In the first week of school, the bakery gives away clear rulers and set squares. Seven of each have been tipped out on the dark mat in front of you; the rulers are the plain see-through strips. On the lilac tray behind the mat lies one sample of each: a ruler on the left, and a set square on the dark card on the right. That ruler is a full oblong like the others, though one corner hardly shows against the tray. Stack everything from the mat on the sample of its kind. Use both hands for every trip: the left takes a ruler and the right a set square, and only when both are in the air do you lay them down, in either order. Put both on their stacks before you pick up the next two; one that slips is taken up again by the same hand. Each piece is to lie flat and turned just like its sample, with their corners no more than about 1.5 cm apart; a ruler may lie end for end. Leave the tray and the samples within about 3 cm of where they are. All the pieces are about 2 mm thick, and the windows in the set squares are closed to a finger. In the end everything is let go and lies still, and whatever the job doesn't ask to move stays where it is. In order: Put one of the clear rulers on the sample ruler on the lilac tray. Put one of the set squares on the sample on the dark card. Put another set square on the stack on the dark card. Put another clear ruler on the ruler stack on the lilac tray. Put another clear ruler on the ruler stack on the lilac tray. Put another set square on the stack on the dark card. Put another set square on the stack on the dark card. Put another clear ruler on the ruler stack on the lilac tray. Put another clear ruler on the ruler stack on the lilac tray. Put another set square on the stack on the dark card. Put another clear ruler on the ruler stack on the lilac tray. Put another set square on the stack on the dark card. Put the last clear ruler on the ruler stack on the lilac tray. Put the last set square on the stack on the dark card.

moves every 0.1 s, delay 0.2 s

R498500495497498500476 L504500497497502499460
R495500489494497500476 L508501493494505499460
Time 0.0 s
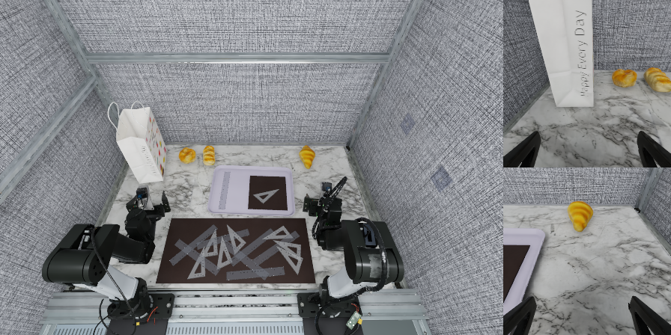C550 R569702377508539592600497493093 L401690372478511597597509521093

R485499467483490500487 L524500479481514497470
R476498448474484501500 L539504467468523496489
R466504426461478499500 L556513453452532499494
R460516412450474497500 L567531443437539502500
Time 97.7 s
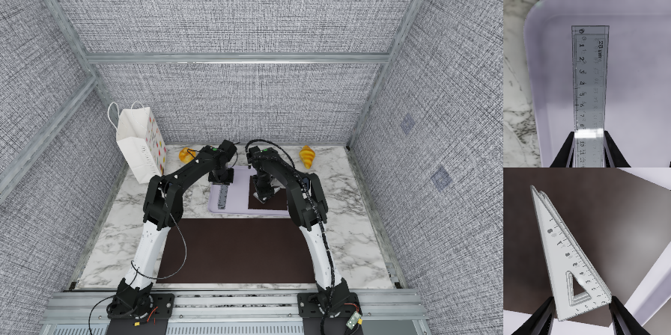C550 R512715384499600500525500403054 L469713399501597525600501493027

R499494502
R500495502
R500495502
R500497501
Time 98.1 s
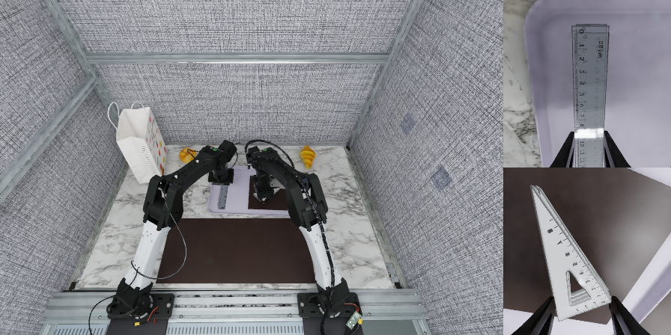C550 R511715383499600499525499403054 L468713399500597525600501493027

R500497501
R500497501
R500497501
R500497501
R500497501
R500497501
R500497501
R500497501
R500498501
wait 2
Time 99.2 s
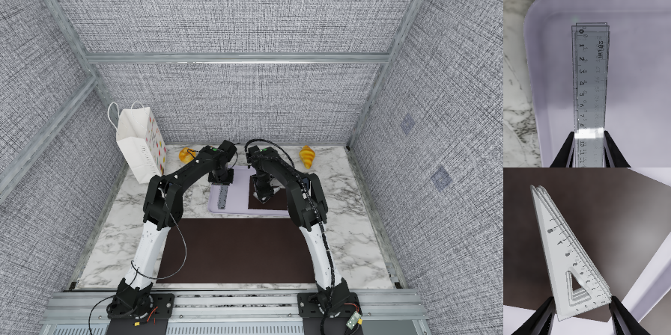C550 R511714383499600499525500403054 L468714398500597524600501493027

hold
hold
R500500500500500500516 L501499500500500499518
R500500500500500500516 L501499500500500499518
R500500500500500500512 L501499500500500499513
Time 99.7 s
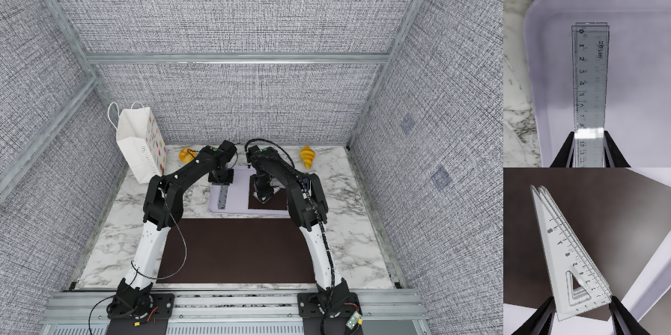C550 R511714384499600500525500403056 L468714398500597524600501493029

hold
hold
hold
R500495500 L500493501
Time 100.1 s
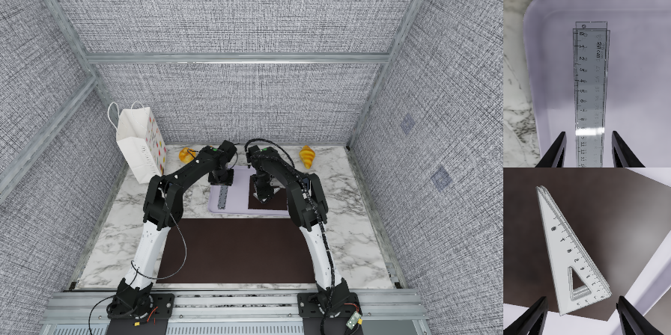C550 R511714384499600500525500403069 L468714398500597524600501493043

R500489500 L500487501
R501470500 L499469500
R502455498 L500450502
R516455488498503499500 L488450492502498500500
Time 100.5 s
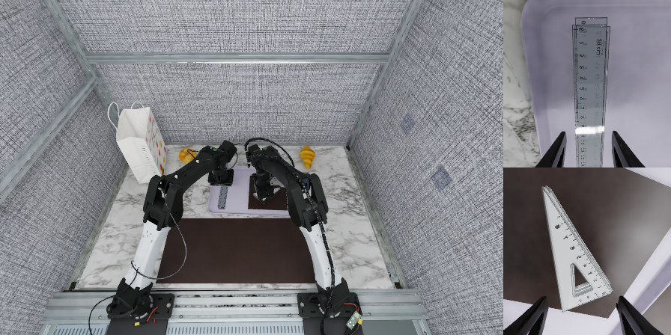C550 R511712384498600501525501403069 L468713398500597523600501493043

R531464475496506498500 L475462479500496501500
R554484457494511497500 L452484456497493502500
R570496451494516498500 L440484450500490501500
R577504451496519499500 L432481452505487499500
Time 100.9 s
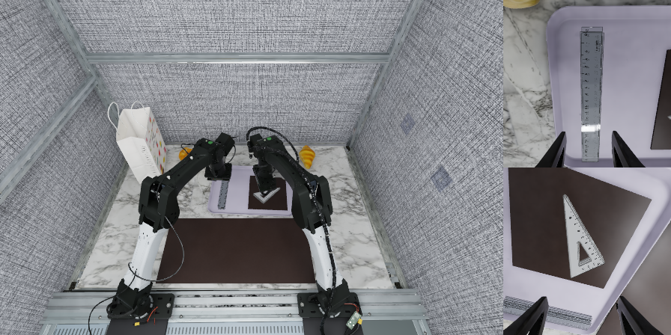C550 R514697382497600503524504403069 L466702393500597522600501493043

R574505458500520500500 L434478461510486497500
R565507464501518500500 L446483471510488497500
R559509466500516500500 L456489477508490498500
R541509478500511500500 L474493492507494499500
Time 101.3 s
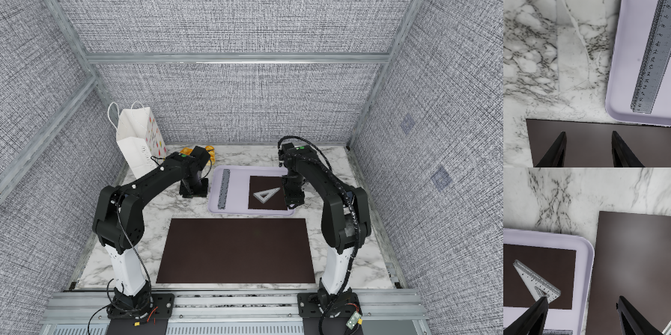C550 R540694364499600499504499400069 L443699371496598518600503504043

R526510486499507500500 L486495500506496500500
R510510495 L495495507505498500500
R502512497 L497495508504499500500
R501511498 L496494507504499500500
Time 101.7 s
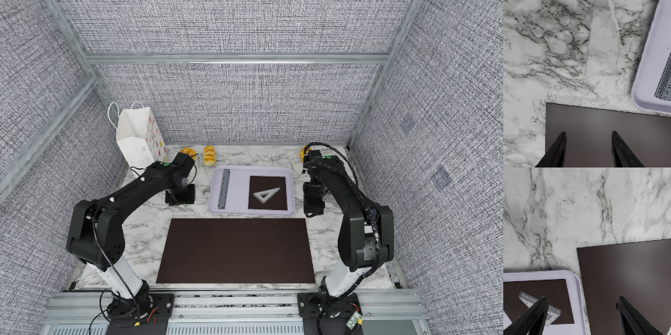C550 R554693356499600501489501401069 L435698365496598521599502511043

R501511498 L496495506504499500500
R501510497 L496495506503499500500
R500510497497499500500 L496495504503499500500
R500509497 L497496503
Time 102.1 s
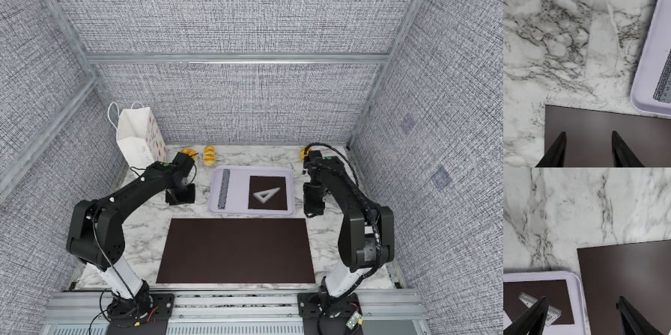C550 R554694356499600501489501401069 L435698366497597522599501511043

R500507499 L498496502
R500506500 L499498501
R500505500
R500504499
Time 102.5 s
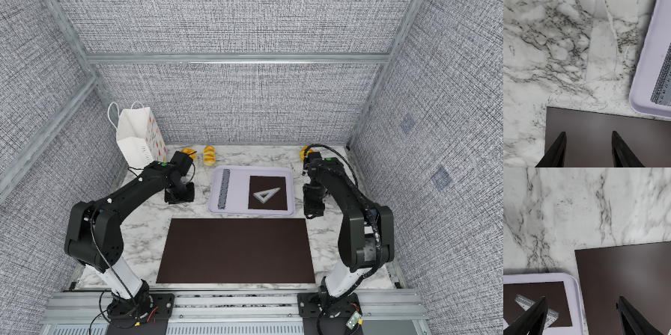C550 R554695356499600500490500401069 L435697367497597524599500512043

R500502499
hold
hold
hold
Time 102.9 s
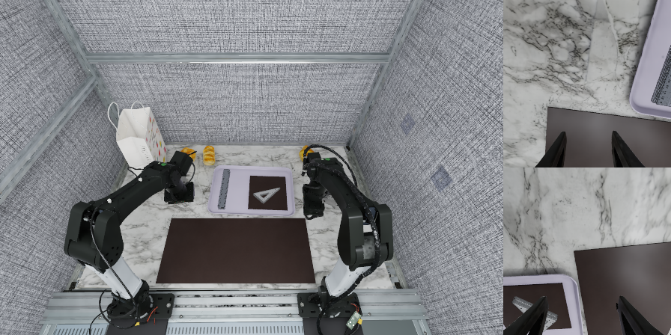C550 R554696356499600499490499400069 L434697367496597525599501512043

hold
hold
hold
hold
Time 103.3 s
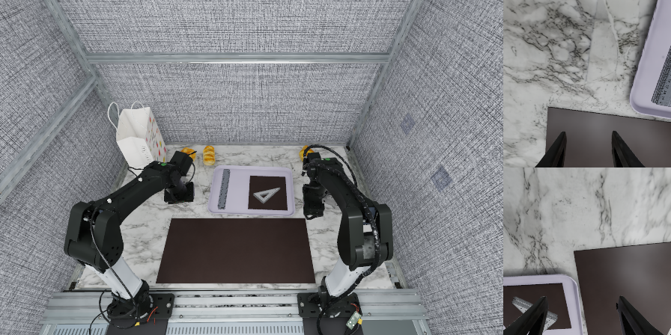C550 R554696356499600499490499400069 L434697367496597525599501512043

hold
hold
hold
hold
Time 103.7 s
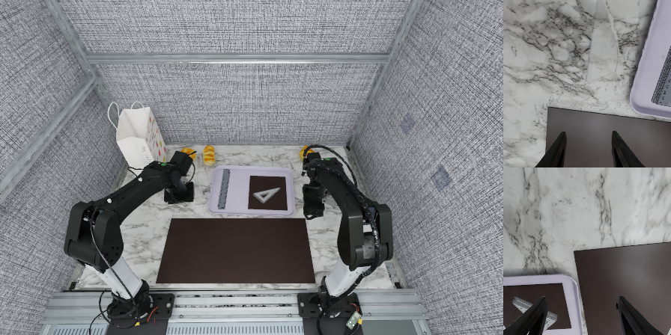C550 R554696356499600499490499400069 L434697367496597525599501512043

hold
hold
hold
hold
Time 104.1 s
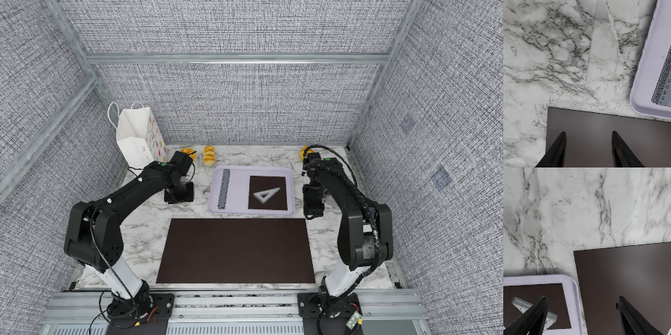C550 R554696356499600499490499400069 L434697367496597525599501512043

done
